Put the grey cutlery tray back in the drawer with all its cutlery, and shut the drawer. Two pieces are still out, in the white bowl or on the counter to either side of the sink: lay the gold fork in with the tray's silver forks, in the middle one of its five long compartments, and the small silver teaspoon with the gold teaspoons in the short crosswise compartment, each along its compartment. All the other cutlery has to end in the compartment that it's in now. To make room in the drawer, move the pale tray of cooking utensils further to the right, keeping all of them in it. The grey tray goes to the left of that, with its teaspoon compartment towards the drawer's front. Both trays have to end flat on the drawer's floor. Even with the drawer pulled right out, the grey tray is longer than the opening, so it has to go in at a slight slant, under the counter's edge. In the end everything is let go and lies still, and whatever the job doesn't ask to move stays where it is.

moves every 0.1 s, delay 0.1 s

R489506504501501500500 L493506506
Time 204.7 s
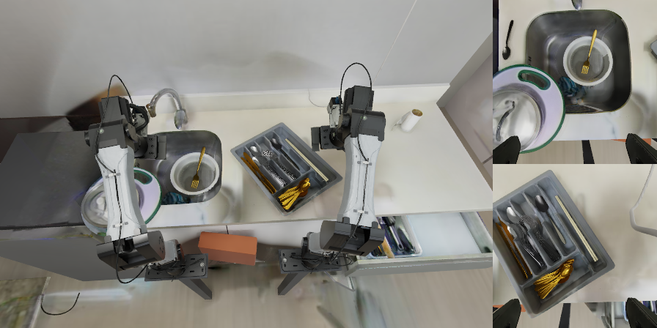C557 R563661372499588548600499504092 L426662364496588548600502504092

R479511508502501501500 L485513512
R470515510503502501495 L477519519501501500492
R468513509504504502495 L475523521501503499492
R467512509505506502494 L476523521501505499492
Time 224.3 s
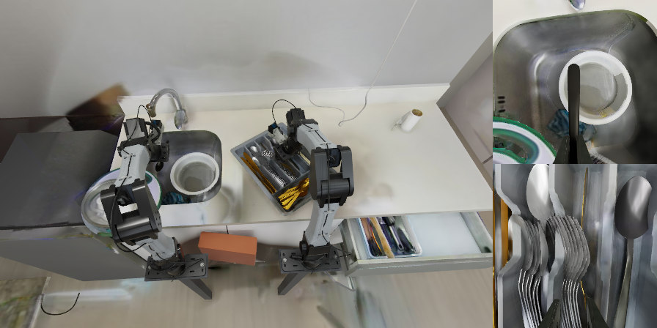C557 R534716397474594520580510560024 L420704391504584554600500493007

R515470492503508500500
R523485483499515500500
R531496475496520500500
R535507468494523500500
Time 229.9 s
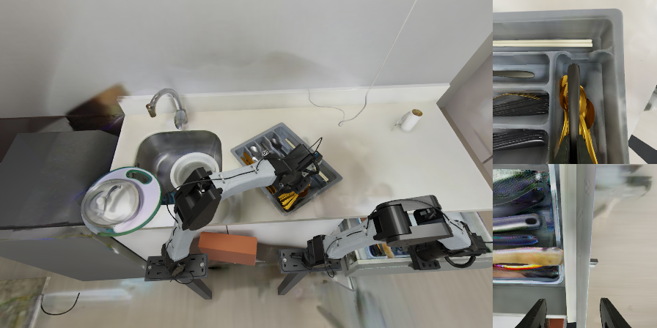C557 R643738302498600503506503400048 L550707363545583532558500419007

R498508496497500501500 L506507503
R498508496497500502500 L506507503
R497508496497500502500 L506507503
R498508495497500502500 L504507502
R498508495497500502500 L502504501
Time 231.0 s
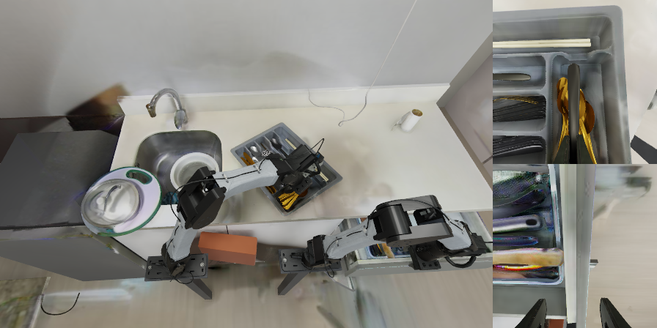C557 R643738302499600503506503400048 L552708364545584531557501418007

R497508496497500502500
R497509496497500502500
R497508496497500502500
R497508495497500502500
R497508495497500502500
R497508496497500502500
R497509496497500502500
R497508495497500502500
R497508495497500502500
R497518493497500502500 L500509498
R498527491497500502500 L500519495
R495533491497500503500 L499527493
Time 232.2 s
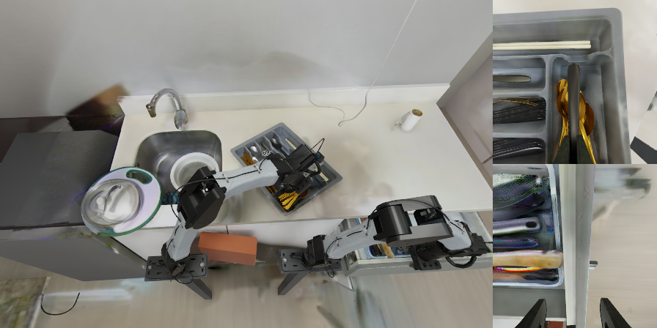C557 R645739302501600503506503400048 L554708365547582533557501418007

R488535492497500505500 L494536489497500504493
R485533493497500506500 L494534490497500504493
R485531494497500506500 L494531493498499503493
R486529495497500505500 L494528494498499503493
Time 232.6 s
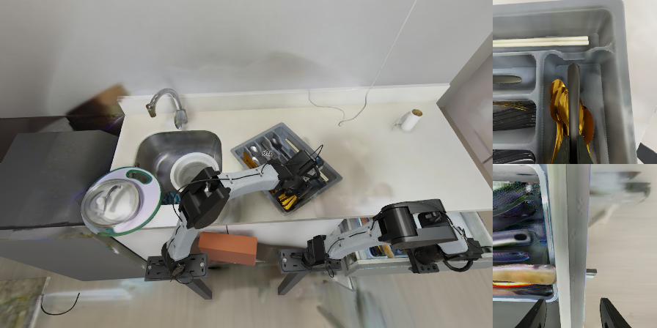C557 R646746301501600503506503400048 L554715363547582532556501417007

R485529495497500505500 L494527493498499503493
R485524495497500505500 L494522493498499503493
R484519495497500506500 L493518493498499503493
R485515495497500505460 L494514494498499502514
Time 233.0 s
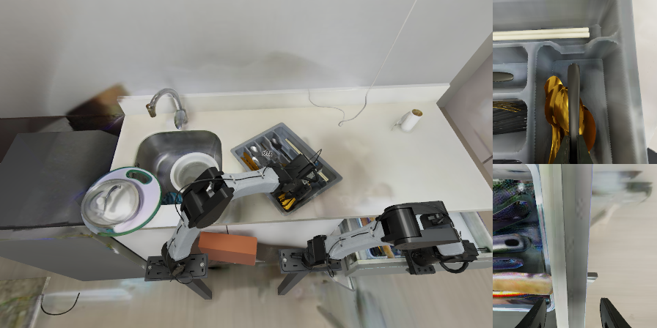C557 R646750301501600503506503400048 L554719363546583532556501417007

R486514495497500505460 L494512494498499502514
R486515495497500505474 L493512494498499502511
R486515494496500505492 L493512495498499502500
R486516491494500505500 L493512495498499502500
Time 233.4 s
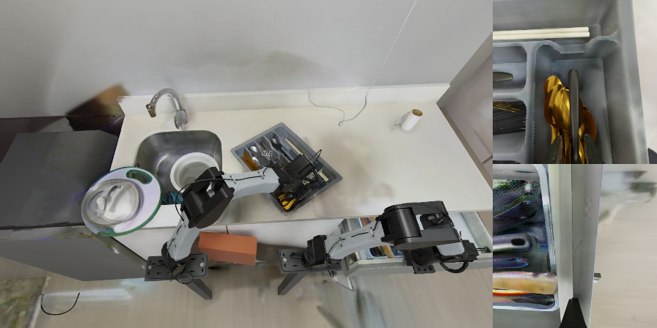C557 R646749302502600505506505400000 L554719363546583532556501417020

R486516491494500505500 L493511495498499502500
R486516491494500505500 L493511495498499502500
R487516480494500505500 L493498494498499502500
R488516469494500505500 L492484494498499502500
R489515460494500505500 L490468494
R490515461495499505500 L494449499502499497500
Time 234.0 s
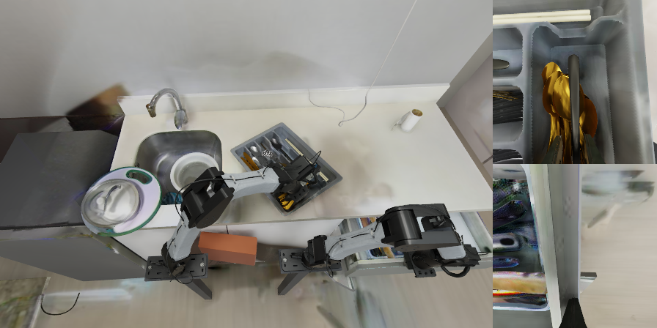C557 R645750295501600504504504400000 L550720361541587528556501417020

R492512469496498504500 L494440500503499495500
R495510467497497504500 L484443503504496494500
R497508463497498503500 L473451505504494494500
R498508458497498503500 L461465505502492496500
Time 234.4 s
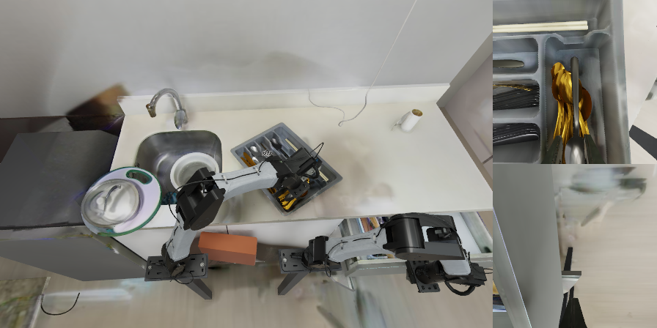C557 R646751286501600503504503400000 L549709360542586529556501417020

R495509459497497504500 L451479506500490498500
R495510463497497504500 L448490504499490500500
R495510467497497504500 L448493502499491500500
R495510471498497504500 L449491502499491500500
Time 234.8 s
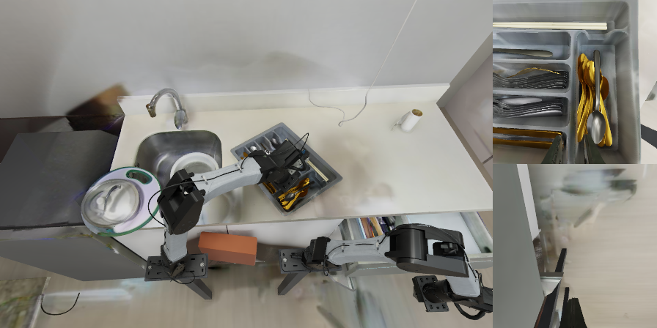C557 R646751273502600503503503400000 L537703363541585533561501421020

R495510473498497504500 L449489502499491500500
R495510475498497504500 L450490501499491499500
R495510476498497504500 L450492500499492499500
R494510484498498505500 L450493499499492500500
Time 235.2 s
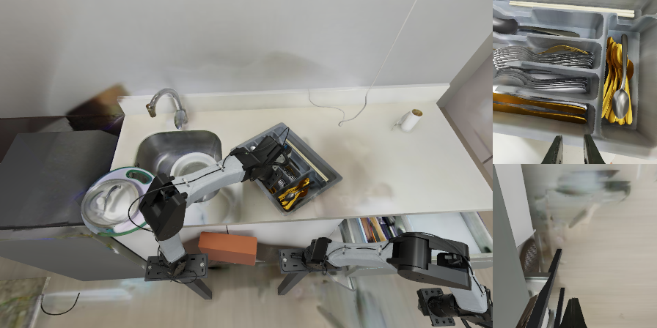C557 R647751264502600502504502400000 L522700365538585536568500427020

R493510492498498505500 L450493499499493500500
R492511498499498505500 L451493498500493500500
R492511499499499504500 L451494498500493500500
R492511499499499504500 L452495497499494501500
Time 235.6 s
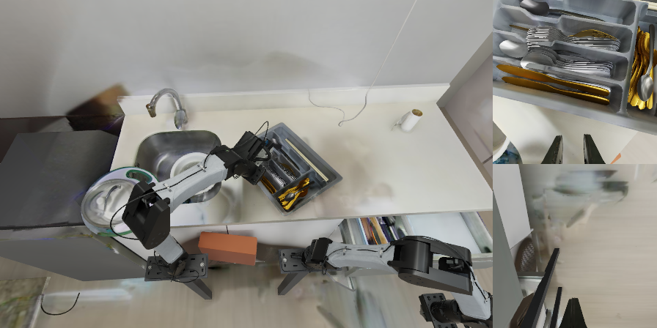C557 R647750261501600502506502400000 L506698367534586539575500434020

R492511499499500504500 L452496498499494501500
R491511500499500505500 L453497497499494500500
R491511499499500505500 L454497496499494500500
R492511499498500504500 L468498494500497500500
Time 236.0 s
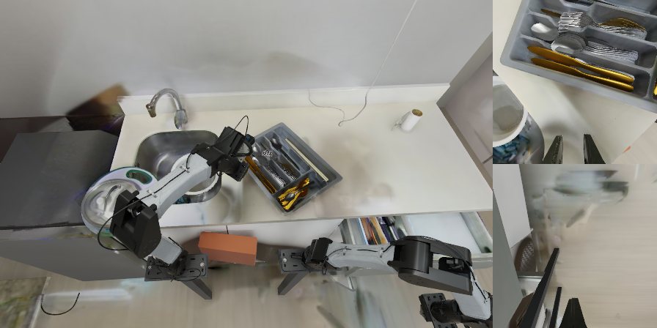C557 R647750261501600502506502400000 L492696370530587540580499441020

R492511499499500504500 L472499494500498500500
R491511499499500504500 L473501493499498500500
R491511500499500505500 L470501494499497501500
R491511500499500505500 L477500494
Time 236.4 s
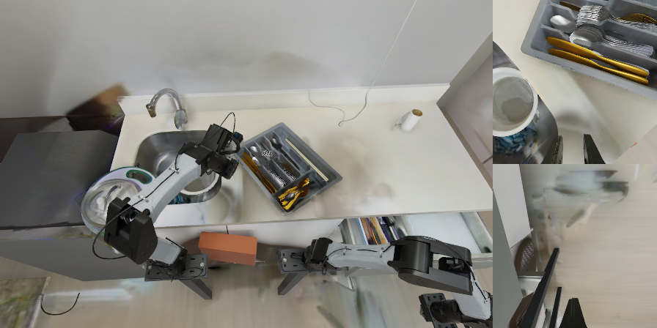C557 R647750261501600502506502400000 L485695370529587541582500443020

R491511499499500504500 L481501493499498500500
R492511499499500504500 L482502492
R491511499499500505500 L483501493499498500500
R491511499499500505500 L484501492
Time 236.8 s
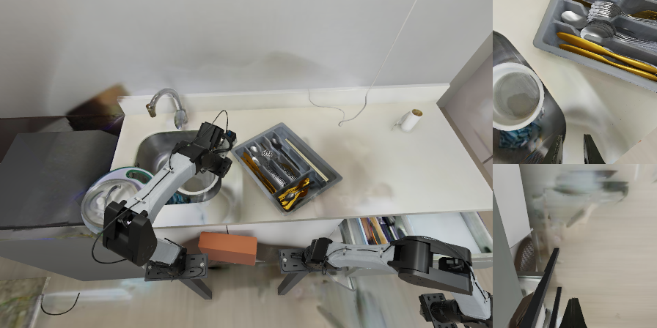C557 R647750261501600502506502400000 L480694371528587541583500445020

R492511499498500504500 L485501492500498500500
R492510499498500504500 L485501493
R491510499499500504500 L485502492
R491510500499500505500 L488503492
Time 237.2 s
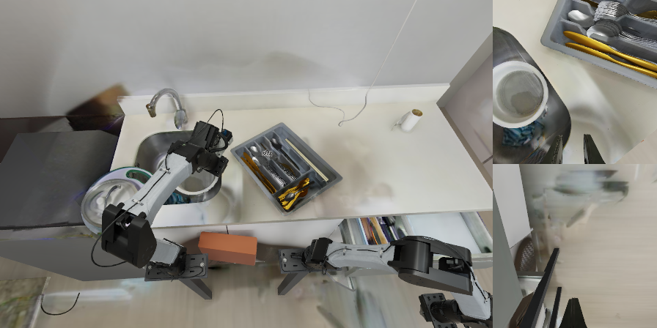C557 R647751261501600502506502400000 L477693372527587542584500446020

R491510500499500505500 L491503491
R492510499499500504500 L493503491
R492510499499500504500 L493503491
R492510499499500504500 L494503491
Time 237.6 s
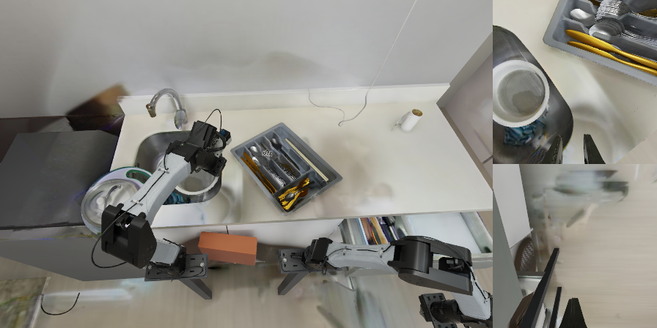C557 R647751261501600502506502400000 L476693372527587541584500445020

R492510499498500504500 L494503491
R492510499498500504500 L493503491
R492510500499500504500 L493503491
R492510500499500504500 L493503491
R492510500499500504500 L493503491
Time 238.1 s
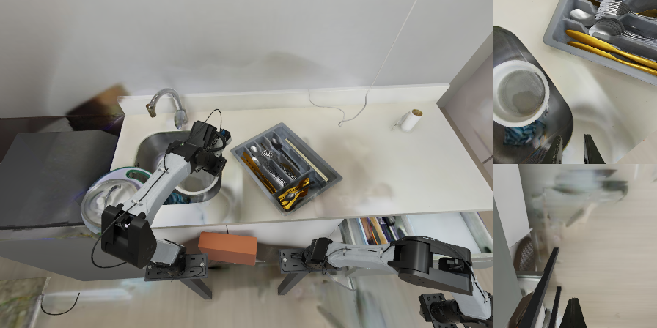C557 R647751261501600502506502400000 L476693372527587542584500445020

R492509501499500504500 L493503491
R492509501500500504500 L496502494
R492509501500500504500 L498501497
R493509500499500503500 L499502498
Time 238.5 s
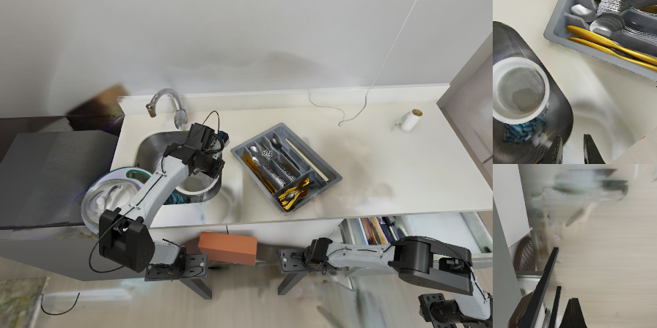C557 R647751261501600502506502400000 L475694370527587542584500446020

R494508500499500503500 L499502499
R492508501499500504500 L499502499
R492508501500500504500
R493508500499500503500
R494508500499500503500
R493508501499500503500
R493508501500500504500
R492508501500500504500
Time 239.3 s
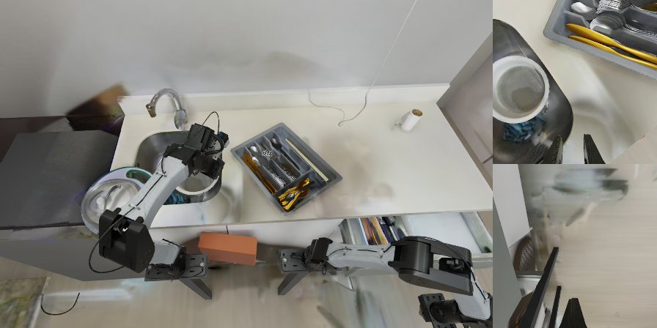C557 R647751261500600502506502400000 L475694369527587541584499446020

R494508500499500503500
R494507500
R494507500499500503500
R493508501499500503500
R492504512499500503514
R490500523500500504511
R488496533500501504520
R491490542499500502512
R492484544498501500520
